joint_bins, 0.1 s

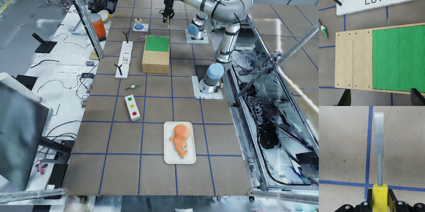R joints 57 -105 134 -118 -92 -128, 343 -448 131, -5 0 -100, 100 8 -5, 22. L joints -132 -102 -76 -93 111 -38, 405 -38 357, 22 29 -93, -3 -95 -30, 85. Camera 455 1131 1014, -2 -48 -87, -100 -1 3

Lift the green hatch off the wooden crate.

128 128 128 128 128 128 1 128 128 128 128 128 128 255
